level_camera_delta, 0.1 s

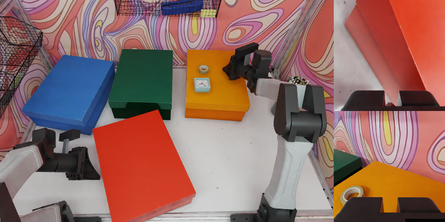R 258 641 715, -48 26 84, 87 2 49, 0. L -234 713 255, 66 71 26, 75 -63 -18, 0. Camera 768, 0 80 60, 100 -1 0

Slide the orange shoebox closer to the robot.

R488538447482496504500 L500500500500500500501
